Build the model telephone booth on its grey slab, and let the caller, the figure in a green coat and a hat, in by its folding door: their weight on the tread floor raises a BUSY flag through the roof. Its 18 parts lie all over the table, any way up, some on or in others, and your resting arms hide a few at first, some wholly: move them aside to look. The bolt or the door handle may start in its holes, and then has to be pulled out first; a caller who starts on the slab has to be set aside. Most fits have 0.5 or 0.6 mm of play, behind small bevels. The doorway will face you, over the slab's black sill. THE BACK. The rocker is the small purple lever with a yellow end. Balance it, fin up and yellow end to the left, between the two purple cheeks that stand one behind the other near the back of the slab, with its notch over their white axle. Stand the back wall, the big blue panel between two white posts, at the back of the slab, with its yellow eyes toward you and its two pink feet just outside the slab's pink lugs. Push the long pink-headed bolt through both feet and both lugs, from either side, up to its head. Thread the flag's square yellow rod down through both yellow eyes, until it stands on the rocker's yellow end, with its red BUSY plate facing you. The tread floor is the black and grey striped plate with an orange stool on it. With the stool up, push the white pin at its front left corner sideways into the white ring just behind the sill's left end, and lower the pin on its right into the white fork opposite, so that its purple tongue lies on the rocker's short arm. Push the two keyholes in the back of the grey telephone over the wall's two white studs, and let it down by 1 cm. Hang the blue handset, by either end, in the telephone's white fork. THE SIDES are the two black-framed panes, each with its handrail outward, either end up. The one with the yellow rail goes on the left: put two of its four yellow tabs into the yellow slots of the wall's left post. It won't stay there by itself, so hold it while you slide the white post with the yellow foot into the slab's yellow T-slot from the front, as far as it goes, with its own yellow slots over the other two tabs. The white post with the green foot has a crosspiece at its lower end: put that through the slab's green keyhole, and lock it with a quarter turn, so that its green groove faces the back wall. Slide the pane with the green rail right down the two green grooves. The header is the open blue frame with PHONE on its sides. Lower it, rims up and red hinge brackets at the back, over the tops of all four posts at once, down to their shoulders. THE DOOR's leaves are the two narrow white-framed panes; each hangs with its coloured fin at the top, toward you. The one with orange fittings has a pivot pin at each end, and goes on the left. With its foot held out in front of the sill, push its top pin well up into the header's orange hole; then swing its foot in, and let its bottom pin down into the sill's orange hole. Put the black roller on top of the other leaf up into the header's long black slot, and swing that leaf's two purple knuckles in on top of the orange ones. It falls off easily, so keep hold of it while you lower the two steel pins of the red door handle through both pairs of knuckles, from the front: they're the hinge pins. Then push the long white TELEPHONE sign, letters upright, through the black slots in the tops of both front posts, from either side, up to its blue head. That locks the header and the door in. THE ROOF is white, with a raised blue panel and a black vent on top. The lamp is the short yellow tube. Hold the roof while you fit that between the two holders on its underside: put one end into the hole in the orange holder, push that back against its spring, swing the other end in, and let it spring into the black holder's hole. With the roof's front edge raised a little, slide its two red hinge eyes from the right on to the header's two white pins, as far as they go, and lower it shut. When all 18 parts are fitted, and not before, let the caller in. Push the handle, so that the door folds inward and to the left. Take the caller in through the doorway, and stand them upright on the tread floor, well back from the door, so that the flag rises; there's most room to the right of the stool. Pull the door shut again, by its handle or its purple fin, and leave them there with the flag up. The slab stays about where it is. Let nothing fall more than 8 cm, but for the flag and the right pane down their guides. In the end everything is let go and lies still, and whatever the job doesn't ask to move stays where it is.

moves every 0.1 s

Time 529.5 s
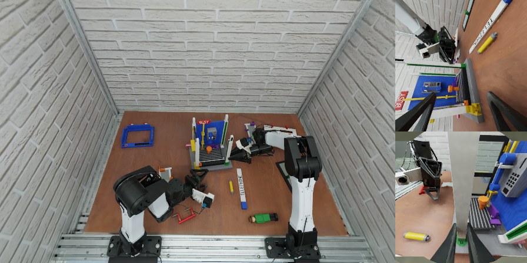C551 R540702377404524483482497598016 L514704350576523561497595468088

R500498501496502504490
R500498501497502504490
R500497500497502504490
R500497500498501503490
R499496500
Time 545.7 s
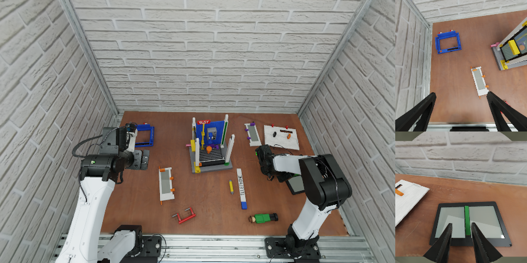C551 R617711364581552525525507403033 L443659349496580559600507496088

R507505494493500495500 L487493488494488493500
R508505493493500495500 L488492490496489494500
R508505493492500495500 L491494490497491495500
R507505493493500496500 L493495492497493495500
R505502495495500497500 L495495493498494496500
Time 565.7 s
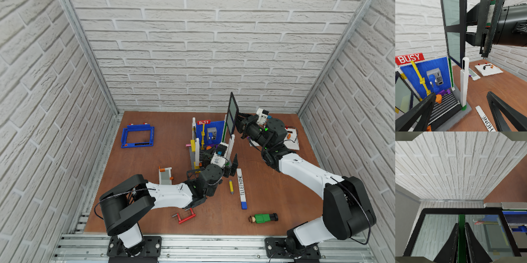C551 R540646394438500578501600501010 L532670364541511591591499459088

R501502501
hold
hold
hold
R501501501
R500502500
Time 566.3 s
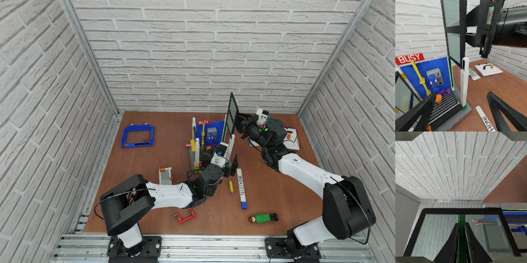C551 R540646394438500578501600501010 L532670364541511591591499459088

R500502500
R500502500
hold
R500501500
hold
R500502500
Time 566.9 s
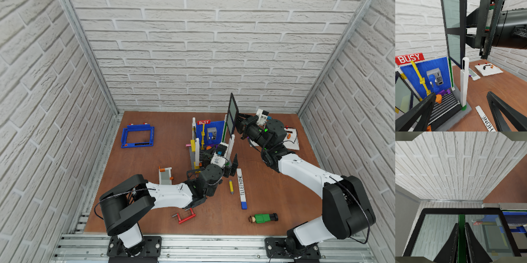C551 R540647394438500579501600501010 L532670364541511591591499459088

R500502500
R500503500
R500503500
R500504500
R500505500
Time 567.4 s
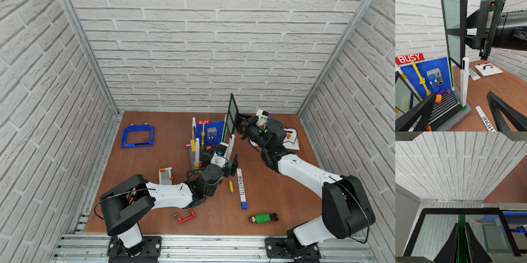C551 R540647394438499579501600502010 L532670364541511591591499459088

R500505500
R500506501
R500507501
R500508501
R500508500
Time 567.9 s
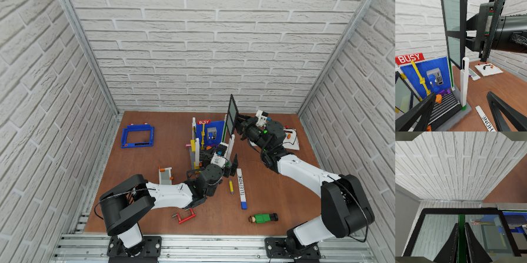C551 R540649394438499578501600501010 L532670364541511591591499459088

R500506500
R500504500
R500503500
hold
hold
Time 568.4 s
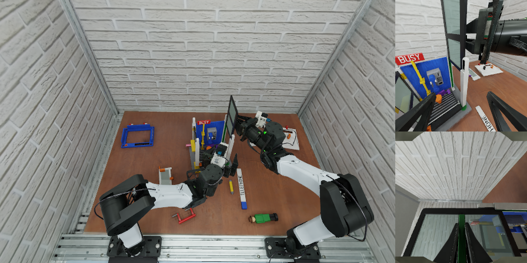C551 R540650394438500578501600501010 L532670364541511591591499459088

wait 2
R500503500
R500505501
R500507501
R500507500
R500506500
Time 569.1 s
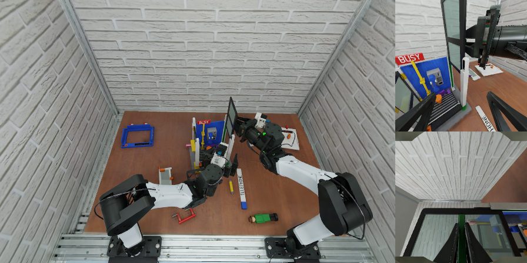C551 R540652394438501578501600500010 L532670364541511591591499459088

R500504500
R500504500
R500505500
R500504500
R500504500
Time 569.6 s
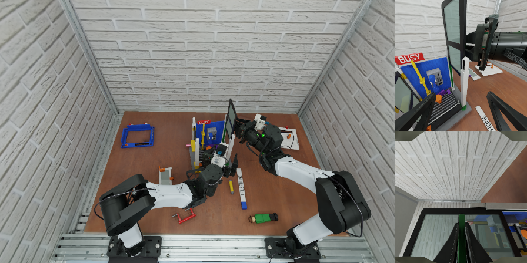C551 R540655394438500578501600500010 L532670364541511591591499459088

R500504500
R500505500
R500505500
R500505500
R500503500
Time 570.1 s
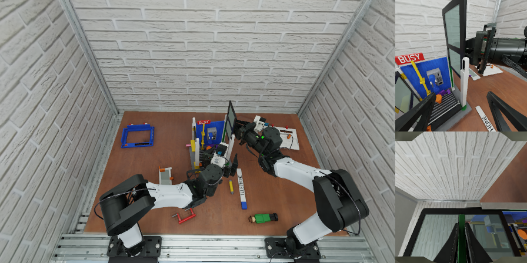C551 R540657394438500578501600500010 L532670364541511591591499459088

hold
hold
hold
hold
R500499500500500500514
R500499500500500500507
